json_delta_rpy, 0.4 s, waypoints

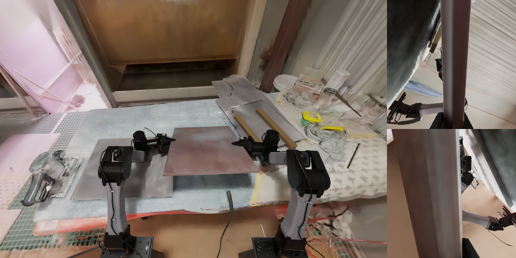R 422 -175 144, 11 99 0, -52 6 -85, 19. L 476 152 112, 15 -99 -1, 47 6 88, 16. Camera -54 19 825, 66 2 -75, 1 -100 -2

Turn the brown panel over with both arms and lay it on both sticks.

{"right": {"position": {"x": 1.2, "y": -2.5, "z": -3.2}, "rotation": {"roll": -1.2, "pitch": -11.0, "yaw": -3.2}, "grip": 0.00}, "left": {"position": {"x": 2.3, "y": 4.6, "z": 8.0}, "rotation": {"roll": 0.3, "pitch": -4.9, "yaw": 0.5}, "grip": 0.00}}
